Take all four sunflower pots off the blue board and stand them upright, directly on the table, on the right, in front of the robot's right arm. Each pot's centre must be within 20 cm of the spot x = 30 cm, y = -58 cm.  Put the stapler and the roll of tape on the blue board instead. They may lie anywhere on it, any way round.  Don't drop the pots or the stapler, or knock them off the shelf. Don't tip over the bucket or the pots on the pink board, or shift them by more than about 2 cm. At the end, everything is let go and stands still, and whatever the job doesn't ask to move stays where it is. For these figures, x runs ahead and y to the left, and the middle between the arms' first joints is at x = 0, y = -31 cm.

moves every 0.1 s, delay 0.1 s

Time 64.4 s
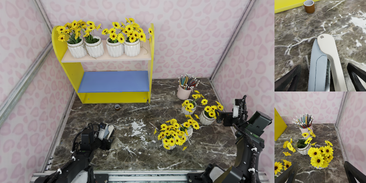C550 R618666355500542591600502499093 L450714342530568567592499460094

hold
hold
hold
L501500500500501500460
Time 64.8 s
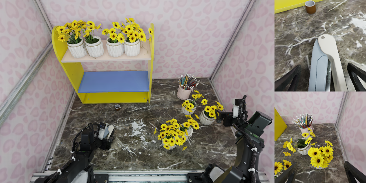C550 R618666355500542591600502499093 L450713342530567568592498461094

L501500500500501500460
L501500500500501500460
L500500500500501501460
L500501500500501501469
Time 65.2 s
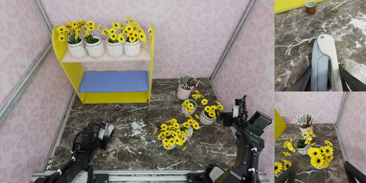C550 R618666355500542591600502499093 L450713342530567568592498461046

L500501499500501501472
L500501500500501501472
L500501499500501501472
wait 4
L500484501
L499467502
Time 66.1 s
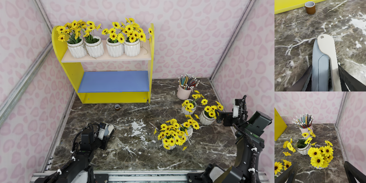C550 R618666355500542591600502499093 L450713342530567568592498461044

L497454514500498500490
L496445528502495499490
L495448538501493499490
L493453542501491499490
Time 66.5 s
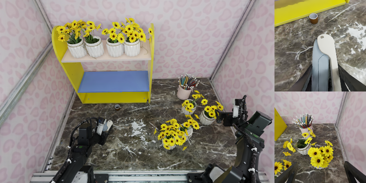C550 R618666355500542591600502499093 L449702346528568568593499462044

L492454545501489499490
L493450549504489498490
L492447551505489498490
L492446551506488498490
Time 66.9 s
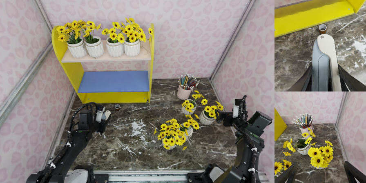C550 R618666355500542591600502499093 L447691358521571567596499471044

L492445549505488498490
L492445548505488498490
L491443545505488498490
L490443542505488498490
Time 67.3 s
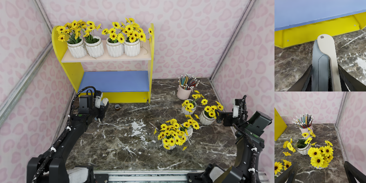C550 R618666355500542591600502499093 L445678373514570570598499481044

L490444541504488499490
L490445541504488499490
L493464544503491499490
L496481545503493498490
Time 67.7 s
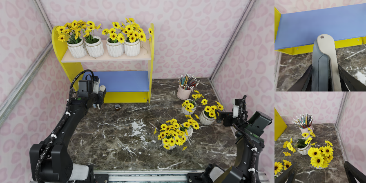C550 R618666355500542591600502499093 L442664386507569572600500490044

L498494537503496498490
L499500538503497498490
L500497542506497499490
L500489544509498499490
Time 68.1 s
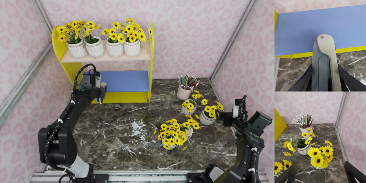C550 R618666355500542591600502499093 L442669396505574568600500493044

L501488548511498498490
L502486552512498498490
L503483551512498498490
L503485552512498498490
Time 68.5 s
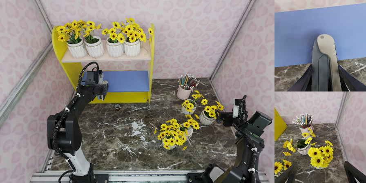C550 R618666355500542591600502499093 L442675404504575566600500494044

L504486550512499498490
L503487542511499498490
L504490538509499499490
L504492533508499499490
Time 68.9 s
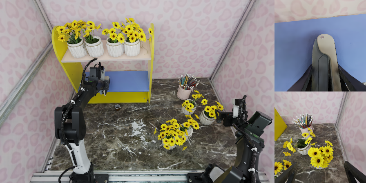C550 R618666355500542591600502499093 L443676418504571570600500494044

L504493529507499499490
L503495526506499499490
L502496523505499499490
L502497522504499499490
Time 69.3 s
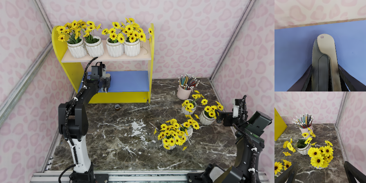C550 R618666355500542591600502499093 L444677424505569572600500494044

L502498519504499499490
L502499517503499499490
L502499514
L501499512
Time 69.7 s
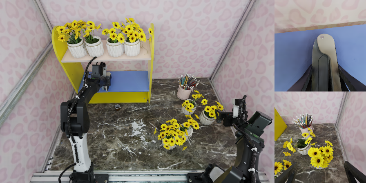C550 R618666355500542591600502499093 L444677428505568573600499494044

L501499509
L501499508
L501499508
L501499508502499499540
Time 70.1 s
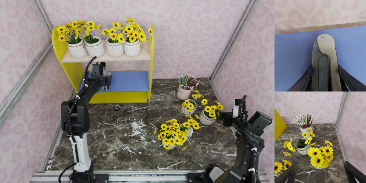C550 R618666355500542591600502499094 L444677429505568573600499494044

L501499506502499499540
L500499504501499499535
L500501502500500499507
L500502501
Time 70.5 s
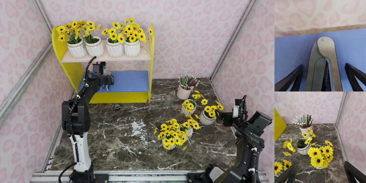C550 R618666355500542591600502499094 L445676430505566575600499494086

L500503500
L500504500
L500504500
L498506499498499500500
L496508498
L495510498
L496509498
L496510498
L497510497497499500500
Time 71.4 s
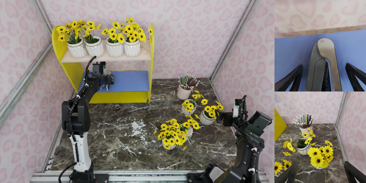C550 R618666355500542591600502499094 L445676431505566575600499494088

L497510497497499500500
L497510497497499500500
L496511497497499500500
L496511497497499500500
L497510497497499500500
L498510497497499500500
L498510497497499500500
L498510497497499500500
L498510497497499499500
L498510497
L498510497
L498510497
L498510497
L498509497
L498510497
L498509497
L499508497
L499508497
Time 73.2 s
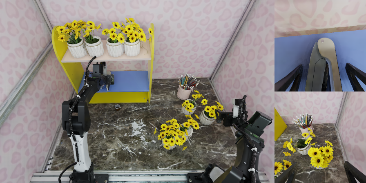C550 R618666355500542591600502499094 L445676431505566575600499495088

L499508497
L498508497
L498508497
L498508497
L498501483
L498495470
L498490469
L498482463
L497475461
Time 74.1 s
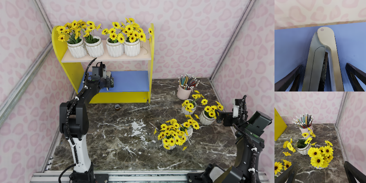C550 R618666355500542591600502499094 L444678424505568573600498495088

L497474462
L497471460
L498475458503500500500
L497481453
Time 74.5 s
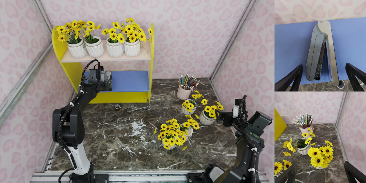C550 R618666355500542591600502499094 L444674413505568573600498495088

L498483467
L500493471507503500500
L503507469510506499500
L505518463511508499500
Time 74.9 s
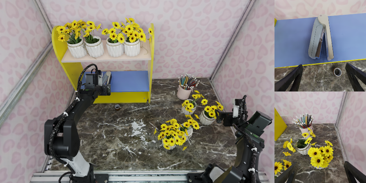C550 R618666355500542591600502499094 L443673401505567574600498494088

L510513474514509498489
L515506487518509498489
L518507493519508499494
L515499498516507499500
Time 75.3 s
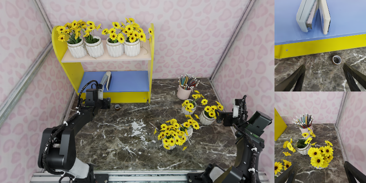C550 R618666355500542591600502499094 L445687390511565575599496489077

L518498499516507499489
L520500500517507499489
L523511494515507499494
L519511495511506500500
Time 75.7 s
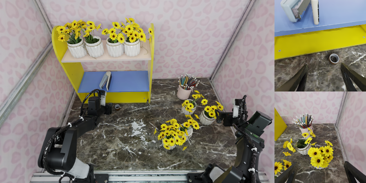C550 R618666355500542591600502499094 L449693386515557581599497484067

L515506498511505499500
L513499501513504499500
L512502499512504499500
L511503498510504499500
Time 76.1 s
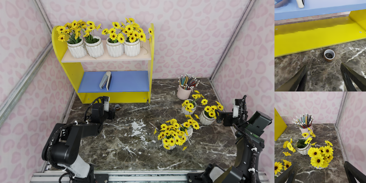C550 R618666355500542591600502499094 L453699384518553583598497480067

L509499499509504499500
L508495500509504499500
L509495499508504500500
L509497498507504500500
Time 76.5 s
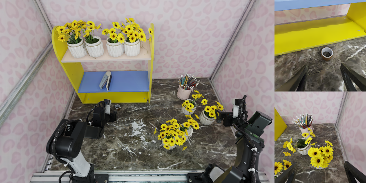C550 R618666355500542591600502499094 L455703383521548585597497478067

L509499497506504500500
L508500497505503500500
L506499498505503500500
L505496498504503500500
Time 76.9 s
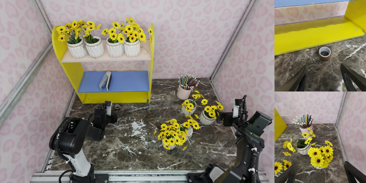C550 R618666355500542591600502499094 L457705382522546586597497476067

L503495499504502500500
L503494499503502500500
L503495498502502501500
L503497498
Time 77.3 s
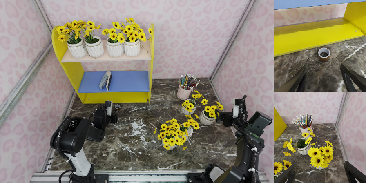C550 R618666355500542591600502499094 L457704382523544587597498476067

L503497498
L503497498
L503497498
L503497498
L503497498
L502497498
L501497498
L501497499
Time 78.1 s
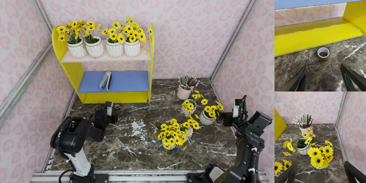C550 R618666355500542591600502499094 L458705382523544587597498475067

L501496499
L501496499
L501496499
L501496500
L501496500
L501496500
L501496500
L501496500
L501495500
L501495500
L501495500
L501496500
L501497500
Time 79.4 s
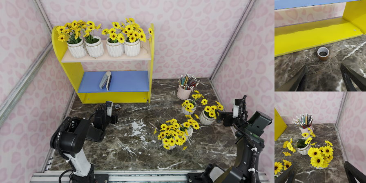C550 R618666355500542591600502499094 L458704382523544587597499474067

L501498500
hold
hold
L503504510
L506510520499500500500
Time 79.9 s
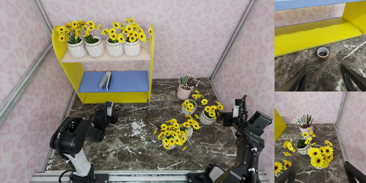C550 R618666355500542591600502499094 L458704382524544587597499474067

L508515529
L508517533
L505513523499499500500
L503511519
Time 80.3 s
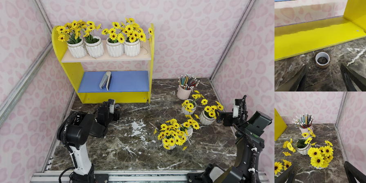C550 R618666355500542591600502499094 L460707388525544586596499473067

L502510517
L501513519499498501500
L501514517
L500511513
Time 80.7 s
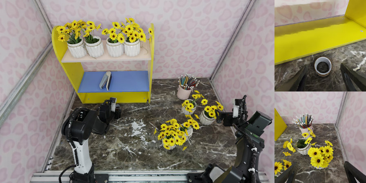C550 R618666355500542591600502499094 L462710393525545586596499473067

L500511511
L499511511
L499512511
L499510511499498501500
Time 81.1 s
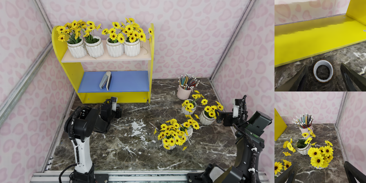C550 R618666355500542591600502499094 L463713396525545586596499473067

L498508509
L498506507
L498509502498498500500
L499512499497499500500
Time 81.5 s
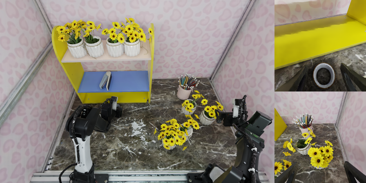C550 R618666355500542591600502499094 L463713397525545586596499473067

L499512499497499500500
L499512499497499500500
L498512499497499500500
L499512499497499500500
L499510500
L499507500
L499506500
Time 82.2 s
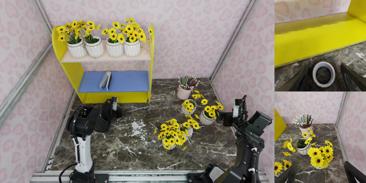C550 R618666355500542591600502499094 L463714397525546585596499473067

L499506501
L499506501
L499506501
L499506501
L498506501
L499505501
L499502501
L499500502
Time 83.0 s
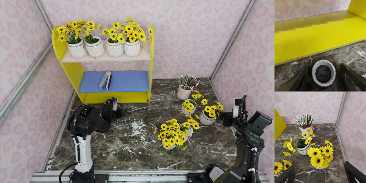C550 R618666355500542591600502499094 L463716397524547585596499473067

L499500502
L499500502
L499501502
L499500502
L499500502
L499500502
L499500502
L499500502
L499500502
L499500502
L499500502
L499500501500499500460
L499500501500499500460
L499500501500499500463
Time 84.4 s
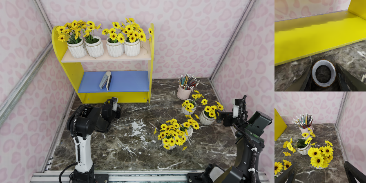C550 R618666355500542591600502499094 L463716397524547585596499473048

L499500501500499500473
L499500501500499500473
L499500501500500500473
hold
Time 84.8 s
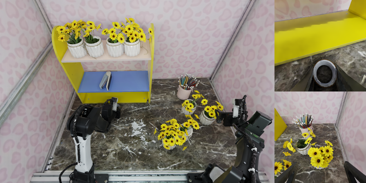C550 R618666355500542591600502499094 L463716397524547585596499473038

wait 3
L498485493
L496471484
L497453482
L499441485
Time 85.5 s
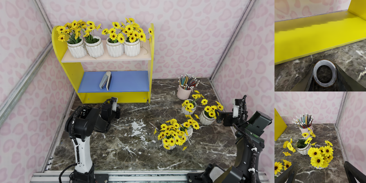C550 R618666355500542591600502499094 L462712395524548585596499473038

L503441493
L505450495496500501490
L508452498495500501490
L508451499495499501490
